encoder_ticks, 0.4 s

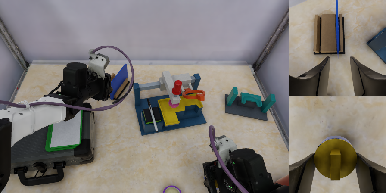R joints 22 43 19 -27 2 1, 189 -235 52, 58 21 -79, 34 -94 1, 62. L joints -16 109 69 14 9 5, 509 135 121, 79 -40 -45, -45 -89 0, 34. Camera 8 5 719, 61 -2 -79, -1 -100 2
2301,2540,2262,1745,2075,2060,62,1865,3289,2833,2203,2155,2101,34

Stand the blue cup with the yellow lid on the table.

2303,2591,2193,1877,2077,2061,20,1865,3289,2833,2203,2155,2101,34
